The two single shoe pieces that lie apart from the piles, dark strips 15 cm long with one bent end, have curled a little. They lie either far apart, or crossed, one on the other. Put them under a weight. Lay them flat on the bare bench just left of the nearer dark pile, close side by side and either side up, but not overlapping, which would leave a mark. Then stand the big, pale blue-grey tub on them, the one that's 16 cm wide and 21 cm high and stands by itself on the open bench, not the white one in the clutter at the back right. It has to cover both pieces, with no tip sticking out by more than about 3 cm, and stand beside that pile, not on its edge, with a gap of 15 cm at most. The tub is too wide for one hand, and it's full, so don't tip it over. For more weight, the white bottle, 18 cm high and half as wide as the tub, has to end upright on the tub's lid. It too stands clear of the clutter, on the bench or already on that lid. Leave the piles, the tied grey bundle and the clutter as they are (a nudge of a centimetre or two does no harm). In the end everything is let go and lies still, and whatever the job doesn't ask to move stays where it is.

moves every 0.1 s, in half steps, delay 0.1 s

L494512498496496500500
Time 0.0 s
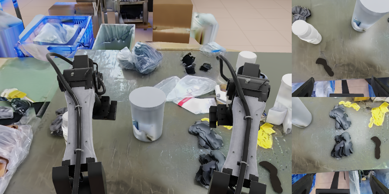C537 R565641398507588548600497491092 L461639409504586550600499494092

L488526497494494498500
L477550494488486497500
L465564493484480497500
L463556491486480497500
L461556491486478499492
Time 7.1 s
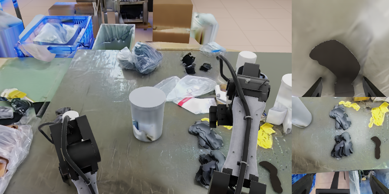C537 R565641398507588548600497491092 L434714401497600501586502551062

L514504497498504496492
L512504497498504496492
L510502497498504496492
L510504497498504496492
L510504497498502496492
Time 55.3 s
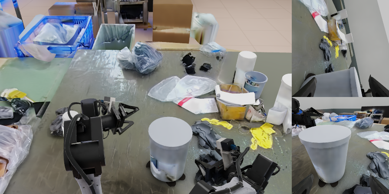C537 R551672398445514583583499555091 L488666442584515552528405483084

R504502502 L439450491538488529500
L433456485535486531500
L416456481539484537500
L412450483545484543500
L410458483544486547500
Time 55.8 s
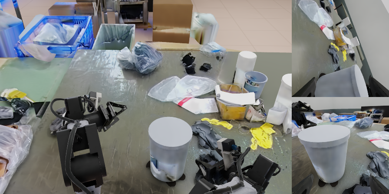C537 R552672398445514583583500555091 L474658439576520562545416471084

L410466483540486547500
L433474489535490537500
L433478491533492538500
L427482486527492536500
L431482487525492532500
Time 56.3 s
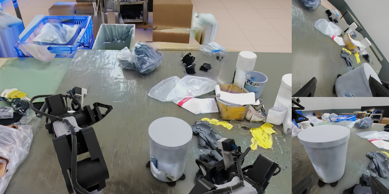C537 R552672398445514583583499555091 L459655436566525571564432464084

L427484490525492536505
L423490488521490536505
L421494492521490534500
L417504492519492535500
L413514491515492535500
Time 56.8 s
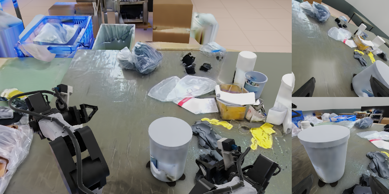C537 R552672398445514583583499555091 L446652434557527578578451461089

L417516492513494533500
L417520494513496535500
L415528495513500539500
L425530496511500535500
L428544500509504537500
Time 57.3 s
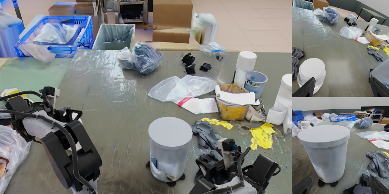C537 R552672398445514583583499555091 L430654433547532582587470461089

L434550501507508536500
L438552501507508534500
L452554504504508530500
L466546507504508524500
L473542508501508518500
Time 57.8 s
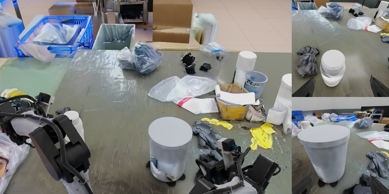C537 R552672398445514583583499555091 L419663434544539581589490457089

L478536506501506512500
L487530507499504508500
L495524508
L497522510
L501522512
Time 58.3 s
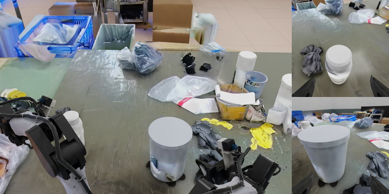C537 R552672398445514583583499555091 L416667436542542580589500454089

L503526510498500494500
L507528508495500492500
L509532507493498489500
L510532503493498489500
L510534497491498487500
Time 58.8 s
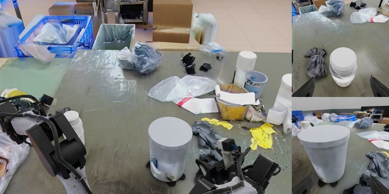C537 R552672398445514583583499555091 L415667439541541581588505453089

L509536493489498485500
L509534493491498487500
L508534493491498487500
L509534491491498487500
L508526493491498489500
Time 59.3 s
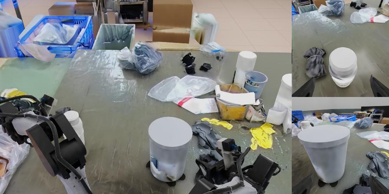C537 R552672398445514583583499555091 L416669438542542581588501453089

L506516496495500492500
L502506498
L502504498
hold
hold
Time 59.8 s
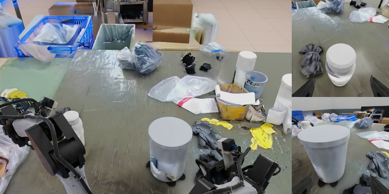C537 R552672398445514583583499555091 L417671438543542580589498454089

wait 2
L507502509
L512506519
L523516538
L530526554
L533532558494496496500
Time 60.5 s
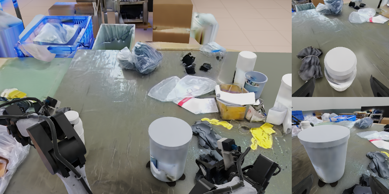C537 R552672398445514583583499555091 L419672442544540580588501452089

L528536552492494495500
L517530541492492495500
L508524531492492497500
L502518520494492498500
L499512514494492500500
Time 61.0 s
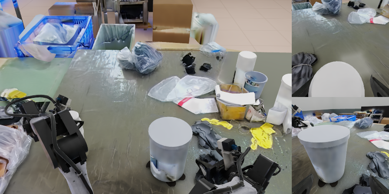C537 R552672398445514583583499555091 L426678452545541579587498451089

L497508508496494500494
L496506506496494500494
L496506504
L498506504
L498506504
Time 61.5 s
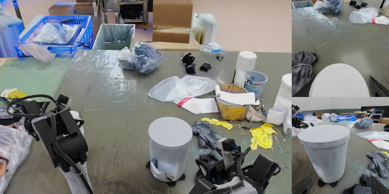C537 R552672398445514583583499555091 L425678452544541580588497453084

L498506504
L498504502498498502474
L500504502500500502474
L502504500498500498486
L502504498498500498486
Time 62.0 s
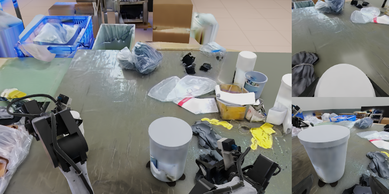C537 R552672398445514583583499555091 L425678453542542580589498454072

L502504500498500498486
L502494500
L502482498
L502462500
L500444500
L500434504
L498424506510502503490
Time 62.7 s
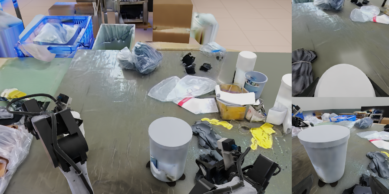C537 R552672398445514583583499555091 L425678452543546578589493455072

L497426508514502505490
L495426510517502507490
L495428510517502507490
L495428510517502507490
L495428510519502507490
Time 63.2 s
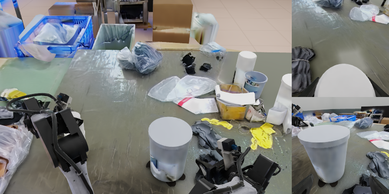C537 R552672398445514583583499555091 L426678451543547577589491455072

L495428512519502507490
L495430512519502509490
L497436508517504509490
L500450504515504507490
L502466502510504505490
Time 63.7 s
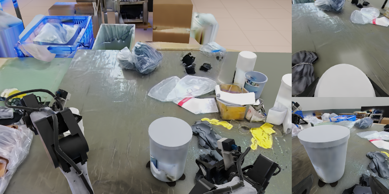C537 R552672398445514583583499555091 L425672453542544579589495455072

L502486500506502502490
hold
hold
L500506498
L500506498
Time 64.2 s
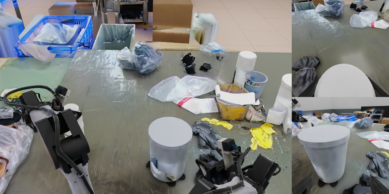C537 R552672398445514583583499555091 L425669453543542580589497454072

L500504498
L500506498
L500506498
L502506498
L502506498
L502506498
L502506498
L502506498
L502506498
L500506498
L500504498
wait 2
L512494495
L521486492498502500490
L543464485498504500490
L563442479498508502490
L582426471500510502490
L588420469500510502490
